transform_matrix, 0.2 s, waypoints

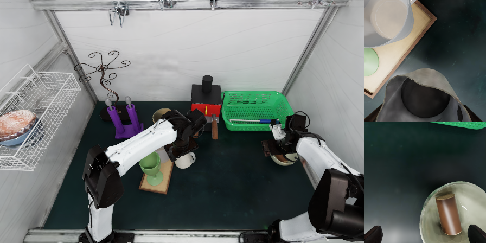R 355 -393 99, 43 -11 -89, 7 -98 16, 93. L 302 29 148, 20 1 -98, 49 -87 10, 73. Camera -78 14 792, 65 1 -76, 1 -100 -1
right matrix: 0.898 0.073 0.434 0.355 0.133 -0.985 -0.110 -0.393 0.420 0.157 -0.894 0.099; gripper: 0.093
left matrix: 0.847 0.490 0.203 0.302 0.500 -0.866 0.007 0.029 0.180 0.096 -0.979 0.148; gripper: 0.073

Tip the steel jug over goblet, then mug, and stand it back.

right matrix: 0.898 0.073 0.433 0.355 0.133 -0.985 -0.110 -0.393 0.419 0.156 -0.895 0.099; gripper: 0.094
left matrix: 0.837 0.432 0.336 0.306 0.399 -0.902 0.164 0.031 0.374 -0.003 -0.928 0.145; gripper: 0.031
